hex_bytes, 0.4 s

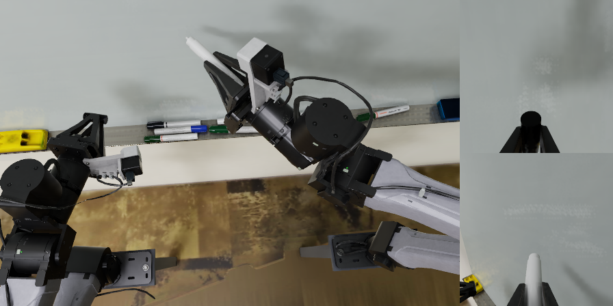R -25 416 263, -71 -12 69, 69 3 72, 16. L -258 568 233, 17 27 95, -5 96 -26, 18. Camera 811, -1 96 29, 100 1 0

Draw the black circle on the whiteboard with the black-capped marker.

8468198287FD803808FFF7B580D7CF7FD7DD7F5FFF
